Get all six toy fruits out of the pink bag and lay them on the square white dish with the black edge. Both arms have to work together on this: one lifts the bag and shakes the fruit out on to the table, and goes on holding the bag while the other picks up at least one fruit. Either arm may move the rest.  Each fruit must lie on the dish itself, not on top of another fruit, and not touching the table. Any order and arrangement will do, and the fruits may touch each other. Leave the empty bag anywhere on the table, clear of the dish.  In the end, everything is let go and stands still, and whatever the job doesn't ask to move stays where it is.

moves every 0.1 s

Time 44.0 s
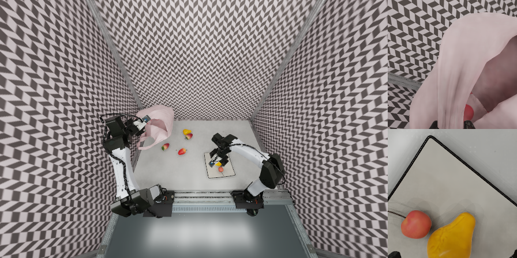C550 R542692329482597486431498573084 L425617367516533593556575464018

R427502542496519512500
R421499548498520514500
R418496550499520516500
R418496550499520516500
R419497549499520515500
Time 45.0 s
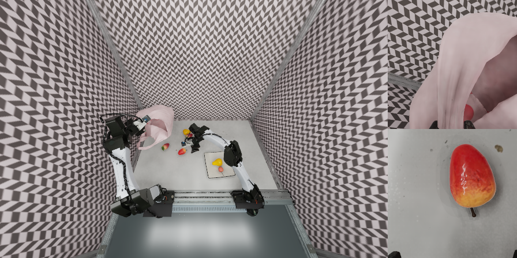C550 R493700363457590492465491593084 L425617367516533593556575464018

R476487509502503507500
R485487502502502505500
R487488501502501505500
R487489501502500505500
R488489502503500505500
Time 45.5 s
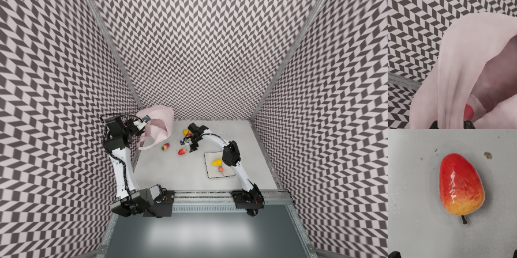C550 R490700363455589492467491594084 L425617367516533593556575464018

R488489502503500505500
R490490503503500504500
R494491504502500503500
R497493504502500502500
R499498503
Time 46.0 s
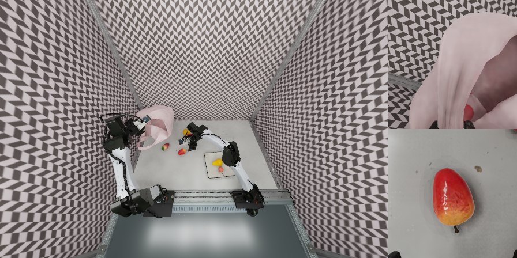C550 R487697364451587494467488593084 L425617367516533593556575464018

R502502501
R502502500
R502502500
R502502500
R502502500
R502502500
R502502500
R501502500
R501502500
R501502500
R501502500
R501502499
R501502499
R501502500
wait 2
R486516500501503501500
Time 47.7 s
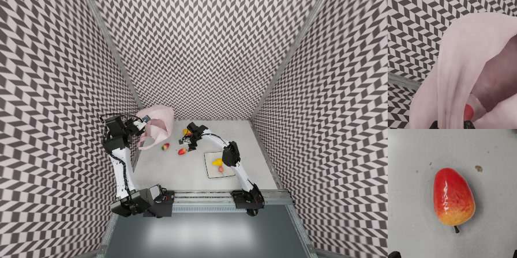C550 R487697364452587494467488593084 L425617367516533593556575464018

R472532501502505502500
R467544499501504501500
R465549496
R474539498501502500500
R481526502501502500500
